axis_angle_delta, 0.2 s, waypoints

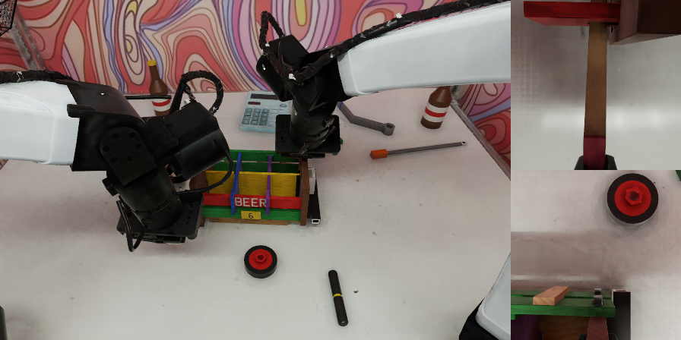R 349 -110 99, 49 -3 -87, -6 -100 0, 10. L 179 99 78, 24 -1 -97, -8 -100 -1, 11. Camera -127 -34 495, 74 2 -68, 0 -100 -3

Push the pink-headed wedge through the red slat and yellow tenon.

right position: 0.0 0.0 0.0; rotation: 0.38 -0.79 -0.49 0.5; gripper: 0.0
left position: 2.3 -0.4 0.1; rotation: -0.73 -0.41 -0.55 2.1; gripper: 0.0
